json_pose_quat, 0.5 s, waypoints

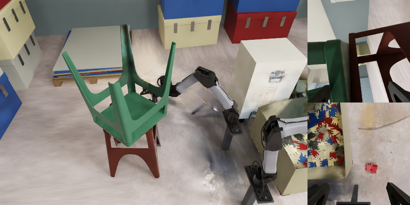R 275 -265 594, 46 1 -89, -2 -100 -2, 92. L -587 349 444, -92 -39 -6, 8 -3 -100, 92. Camera -546 -797 1469, 2 73 -68, 100 -7 -4
{"right": {"position": [0.275, -0.265, 0.594], "rotation": [0.007, -0.971, 0.011, -0.239], "gripper": 0.092}, "left": {"position": [-0.587, 0.349, 0.444], "rotation": [0.363, -0.421, -0.593, 0.583], "gripper": 0.092}}

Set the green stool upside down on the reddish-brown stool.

{"right": {"position": [0.274, -0.265, 0.594]}, "left": {"position": [-0.547, 0.363, 0.474], "rotation": [0.372, -0.402, -0.594, 0.589]}}
